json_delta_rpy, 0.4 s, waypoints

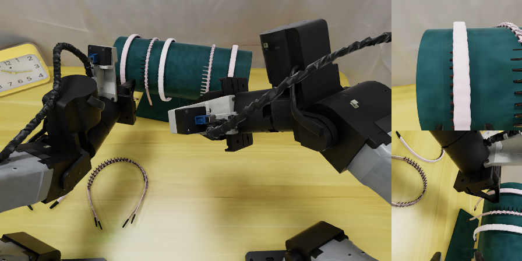R 204 -32 228, 33 77 -54, 79 8 61, 26. L 342 101 159, 93 -23 -27, -23 -97 3, 31. Camera -58 -21 592, 54 -4 -84, -4 -100 2

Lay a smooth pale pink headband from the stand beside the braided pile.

{"right": {"position": {"x": -1.0, "y": 0.6, "z": 0.9}, "rotation": {"roll": 0.1, "pitch": 0.3, "yaw": 0.5}, "grip": 0.27}, "left": {"position": {"x": 6.0, "y": -0.2, "z": 0.0}, "rotation": {"roll": -0.1, "pitch": -0.3, "yaw": 0.1}, "grip": 0.35}}
